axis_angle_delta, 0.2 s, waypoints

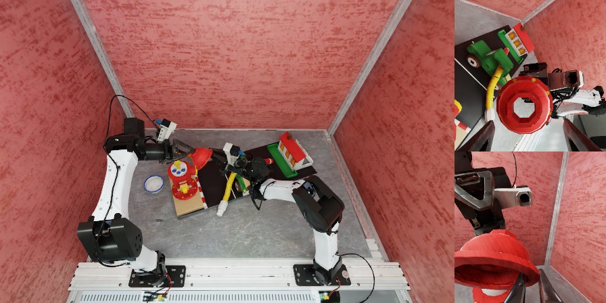R 367 111 283, 35 88 32, 90 -41 15, 13. L 332 189 322, 29 -88 -38, -37 -47 80, 72. Camera -119 58 886, 63 -1 -78, -1 -100 1

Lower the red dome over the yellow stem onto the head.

right position: 0.0 0.0 0.0; rotation: -0.01 0.35 0.94 0.1; gripper: 0.0
left position: 1.0 -0.7 -0.5; rotation: 0.78 -0.33 0.53 2.0; gripper: 7.2
